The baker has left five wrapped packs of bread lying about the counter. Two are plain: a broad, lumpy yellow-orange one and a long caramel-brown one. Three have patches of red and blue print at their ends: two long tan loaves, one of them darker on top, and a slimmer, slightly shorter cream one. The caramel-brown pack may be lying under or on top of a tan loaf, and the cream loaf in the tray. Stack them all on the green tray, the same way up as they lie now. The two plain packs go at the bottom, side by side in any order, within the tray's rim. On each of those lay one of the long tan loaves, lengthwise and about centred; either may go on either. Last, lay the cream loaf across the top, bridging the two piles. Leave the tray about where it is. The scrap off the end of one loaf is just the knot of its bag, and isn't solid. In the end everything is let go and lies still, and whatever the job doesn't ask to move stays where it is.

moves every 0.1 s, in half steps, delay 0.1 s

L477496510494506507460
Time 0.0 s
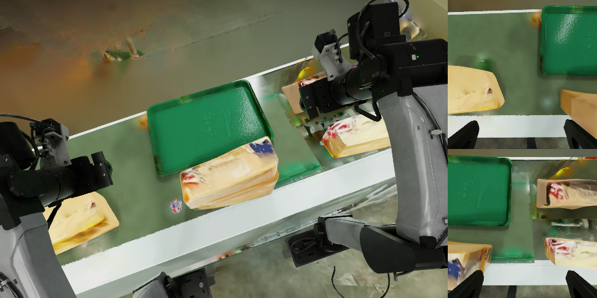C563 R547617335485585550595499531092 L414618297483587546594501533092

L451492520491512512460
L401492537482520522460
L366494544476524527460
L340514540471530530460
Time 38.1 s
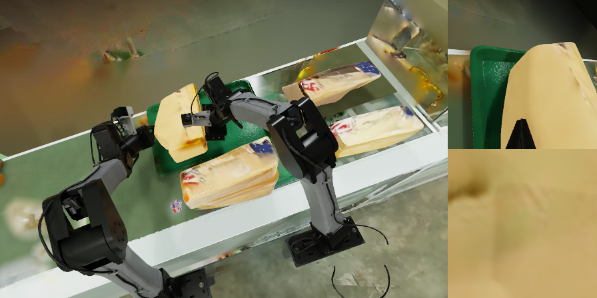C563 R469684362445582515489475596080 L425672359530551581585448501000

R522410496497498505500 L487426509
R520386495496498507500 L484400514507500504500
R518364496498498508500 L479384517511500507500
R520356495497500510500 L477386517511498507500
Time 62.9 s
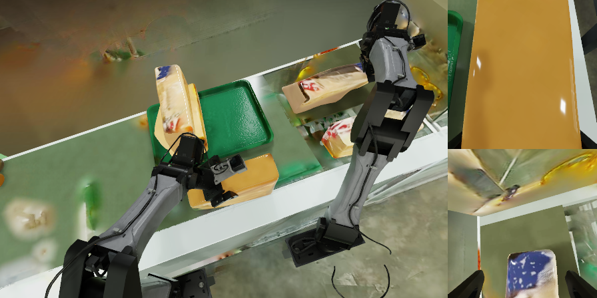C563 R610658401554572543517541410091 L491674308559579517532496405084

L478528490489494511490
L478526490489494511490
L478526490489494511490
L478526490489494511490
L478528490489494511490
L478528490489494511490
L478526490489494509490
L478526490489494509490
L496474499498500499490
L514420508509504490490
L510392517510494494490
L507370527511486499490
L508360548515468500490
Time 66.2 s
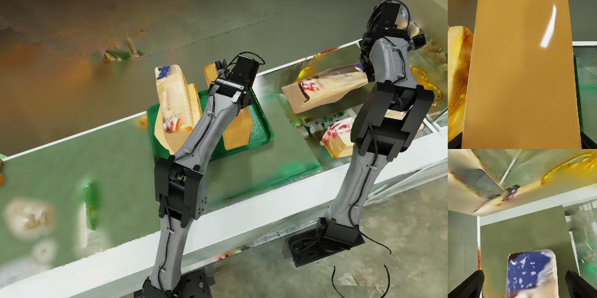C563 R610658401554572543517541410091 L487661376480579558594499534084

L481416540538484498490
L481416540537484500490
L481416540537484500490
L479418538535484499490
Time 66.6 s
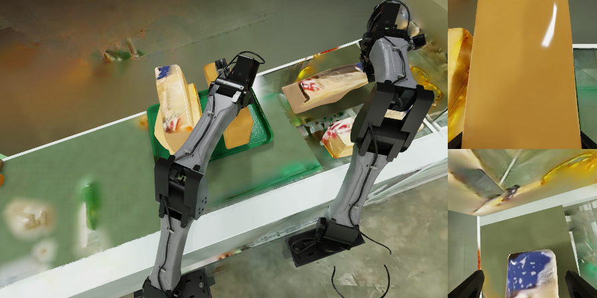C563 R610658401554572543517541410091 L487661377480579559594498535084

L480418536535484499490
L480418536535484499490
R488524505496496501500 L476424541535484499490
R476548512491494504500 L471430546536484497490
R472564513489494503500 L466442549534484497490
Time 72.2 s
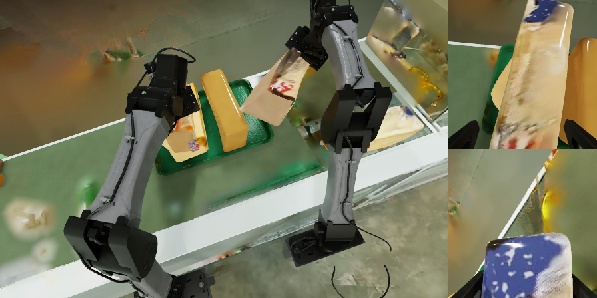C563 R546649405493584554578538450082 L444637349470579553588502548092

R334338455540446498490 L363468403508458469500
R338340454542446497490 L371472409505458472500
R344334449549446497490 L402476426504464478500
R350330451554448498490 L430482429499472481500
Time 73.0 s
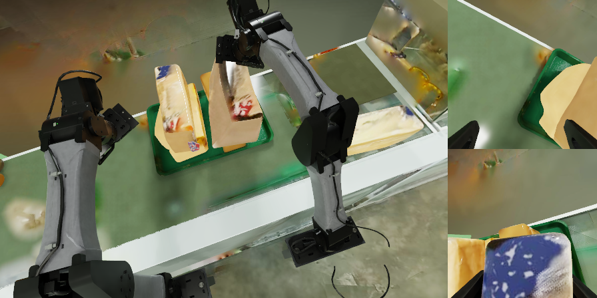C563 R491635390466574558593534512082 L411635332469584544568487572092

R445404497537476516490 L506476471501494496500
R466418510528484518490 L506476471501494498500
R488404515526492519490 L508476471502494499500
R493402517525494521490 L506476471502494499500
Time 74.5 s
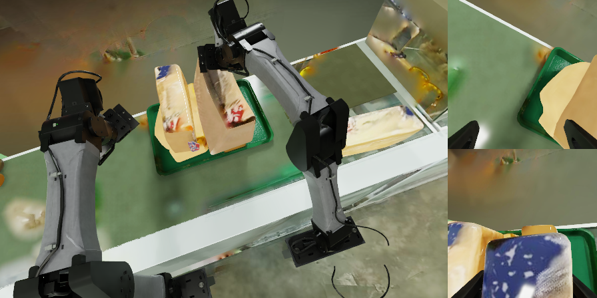C563 R480636388457570557590532529082 L412636332470585544568486572092

R503412511518500517490 L505476472502494499500
R506414510519500515490 L503476472502494499500
R506414510519500515490 L505476472502494499500
R506414510519500515490 L505476472502494499500
R506414510519500515490 L505476472502494499500
R506414510519500515490 L503476472502494499500
R506416510519500515490 L503476472502494499500
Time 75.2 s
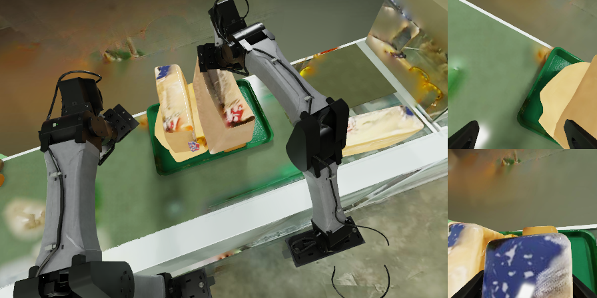C563 R480635388457570557590532529082 L412635331470584544568486572092

R504416509519500515490 L505478474501494498500
R503424505517500513490 L504486478
R502432501514500510490 L503490480
R501434498514500510490 L503488482
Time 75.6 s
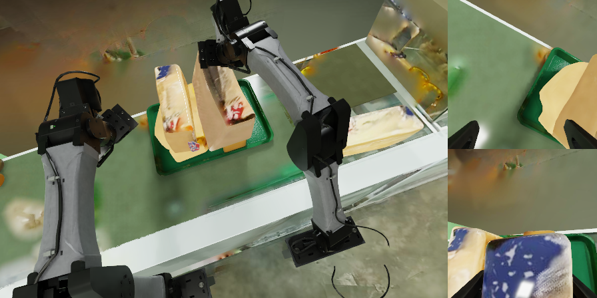C563 R480633389455567559589534529082 L412634330470584545567486572092

R501436498512500509490 L504486485
R501438496512500509490 L504486485
R501440496512500509490 L502486484
R503444497510500509490 L502486484
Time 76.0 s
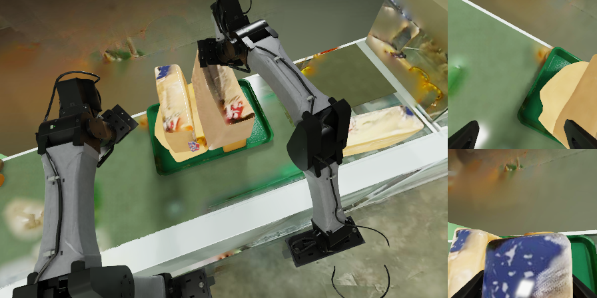C563 R480632390455567560589534530082 L412634330470584544567486573092

R501444496510500509490 L502486484
R512454501507502504490 L504486485
R521464506504506501490 L504486485
R527476509501508496490 L502486484
R532500513496510493490 L502486484
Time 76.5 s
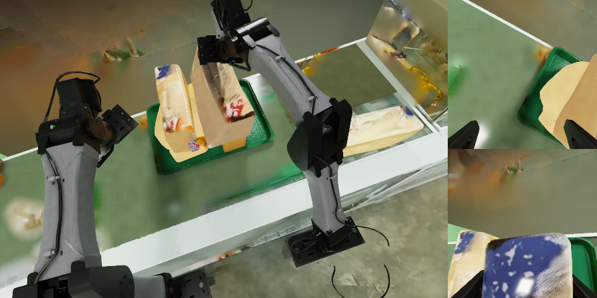C563 R481629390454565561589534530082 L412634330470584544567486573092

R531524515491510489490 L502486484
R529546516487510486490 L504486485
R525558521486510484490 L502486484
R523562521486510484490 L502486484
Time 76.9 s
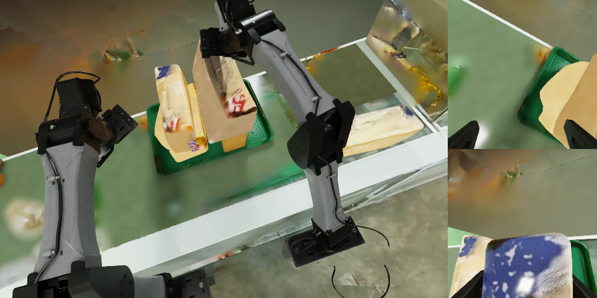C563 R483626392455564562589534529082 L412634330470584544567486573092

R515560523489510487490 L502486484
R510556523492508490490 L504486485
R503562519491506489490 L504486485
R500572516488504491490 L502486486
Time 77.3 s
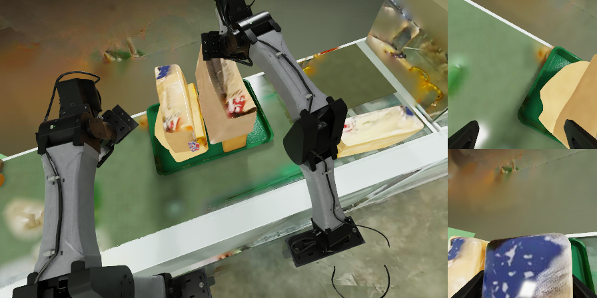C563 R483631394458567561591532527082 L412635330470585544567486573092

R498578514486502490490 L501484488
R496578507486502490490 L501484490
R500562506488502491490 L503484490
R501552504490502491490 L501484490
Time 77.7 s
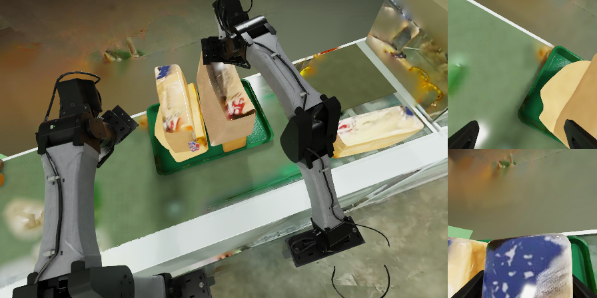C563 R483636395459570558591532526082 L412635329470585543567486573092

R501548504492502492490 L501484490
R501542502492502492490 L501484490
R501540502494502492490 L503484490
R501540502494502492490 L503484490
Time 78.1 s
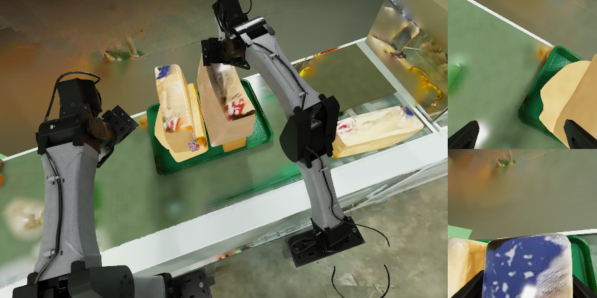C563 R483638395460571558591531525082 L412635329470585543567486573092

R501540502494502492490 L500484492
R503540503492502492490 L500484492
R503540503492502492490 L500484492
R503538503494502492490 L500484494
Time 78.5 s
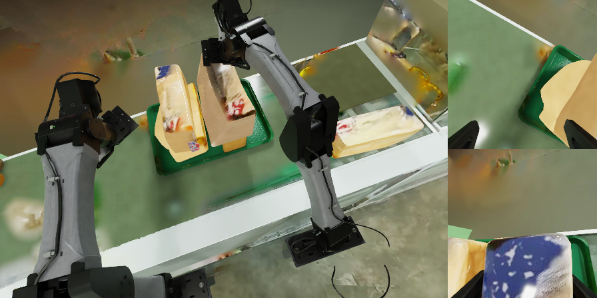C563 R482639395460571557592531525082 L412635329470585543566486573092

R504530501494502492490 L500484494
R504524501495502495490 L502484494
R504524501495504495490 L502484494
R504524501495504495490 L500484494
R504524499495504495490 L500484494
R506524502495504495490 L500484494
R504524501495502495490 L502484494
R504524501495502495490 L500484494
R504524501495502495490 L500484494
R504524501495504495490 L500484494
R504524501495504495490 L501484496
R504524499495502495490 L501484496
R504522499495502495490 L500484494
R504524499495502495490 L500484494
R504524499495502495490 L500484494
R504538501493502494490 L500484494
R506552502490502491490 L499484496
R506564502488500491490 L501486496
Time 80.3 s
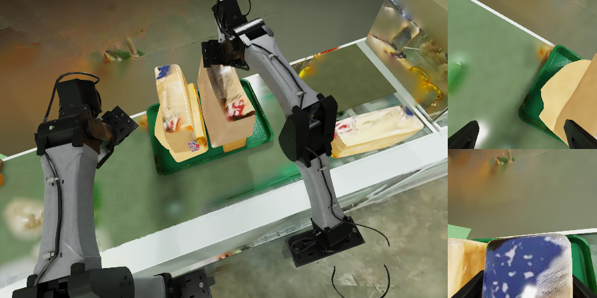C563 R482640396460572557592531525082 L413634329470585543566486574092

R506572502489500489490 L501488498
R506568500489500489490 L499488498
R506558502492500492490 L499488498
R503542503495500495514 L499488498
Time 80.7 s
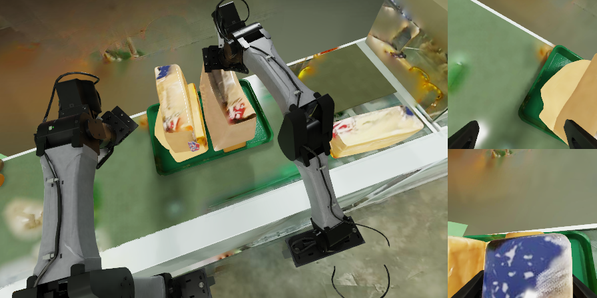C563 R483645395462575554592529525082 L413634328470585543566486574092

R503536503495500495511 L501488498
R505532503495500495509 L501488498
R508532500494502492500 L499488498
R518518501496504493500 L499488498
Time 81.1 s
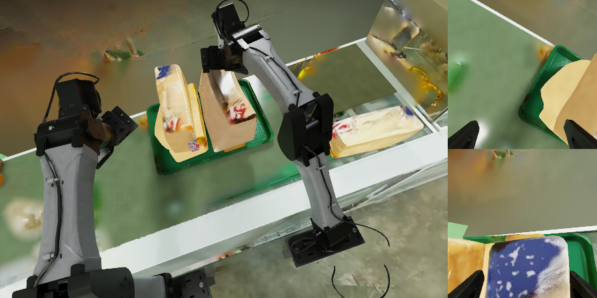C563 R482646396461574555592529525091 L413634328470585543566486574092

R527502501499504496500 L499488498
R533482501503506497500 L501488498
R539462500504506499500 L499488498
R547446494506510500500 L499488498
R550436491506512500500 L499488498
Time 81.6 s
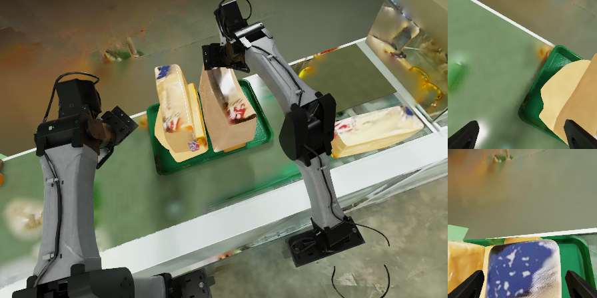C563 R484643397461572557592530525091 L413634328470585543566486574092

R580442478501532496500 L501488498
R610456468494552492500 L501488498
R653486446488578484500 L501488498
R685512430481596478500 L498488499
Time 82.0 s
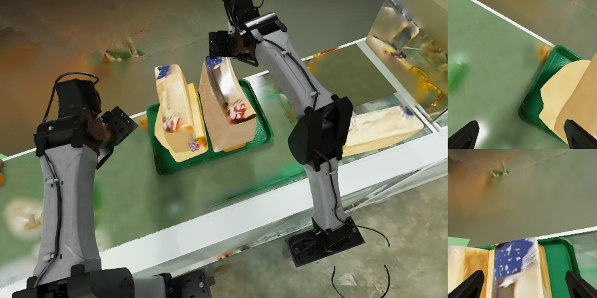C563 R492631396467568565594531515091 L413634328470585543566486574092

R704538414482606474500 L498490499
R707546409487608472500 L498488499
R710558399492606467500 L498488499
R706556396500602463500 L500488500
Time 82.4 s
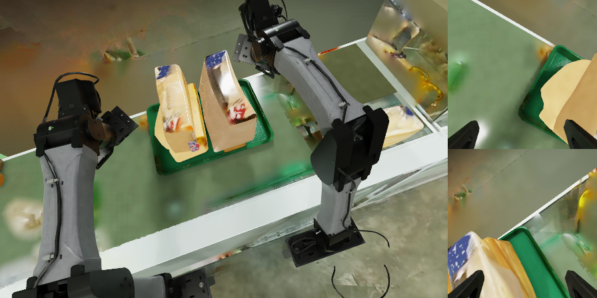C563 R516633385503573569592524471091 L413634328470585543566486574092

R703556391507600458500 L500488500
R699550394514596454500 L500488500
R693542393525594453500 L498488499
R691536392532594451500 L498488499
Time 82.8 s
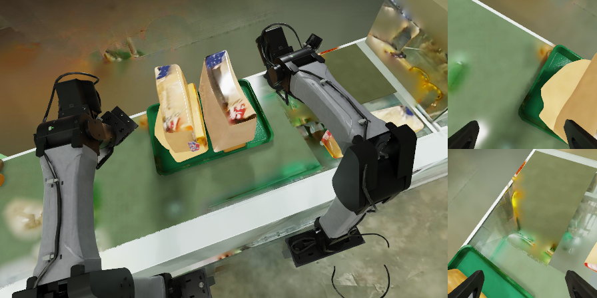C563 R542643370543568559573512433091 L413634328470585543566486574092

R685528384542592451500 L498488499
R678522378550590451500 L500488500
R656528376547578450500 L499492502
R636530381540568451500 L500496500
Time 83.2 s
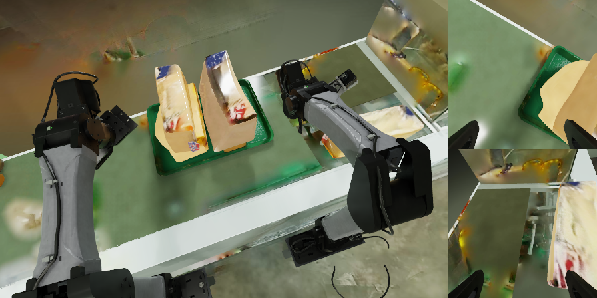C563 R567652355575549544541516410091 L413633328470585544566485574092

R593536409520546458500
R561540434499532465500
R534520457493518471500
R526514466488512476500
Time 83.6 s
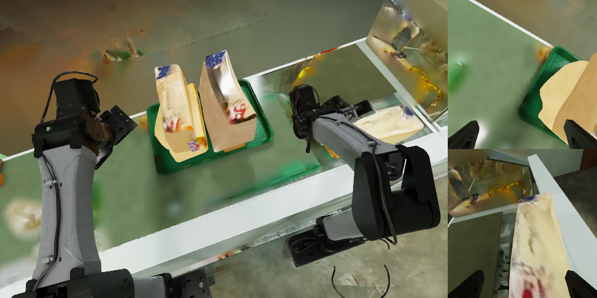C563 R579658346589534531524525406091 L413633328470585544566485574092

R522514465483510479500
R520514464482508481500
R520514464480508480500
R520514464478508482500
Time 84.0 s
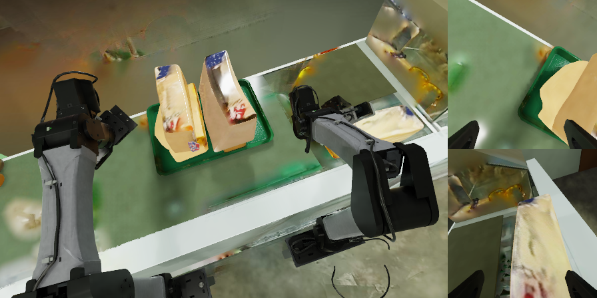C563 R580658346589532531522528407091 L413633328470585544566485574092

R520514464478508482500
R518514463476508481500
R518514463476508481500
R518514463476506481500
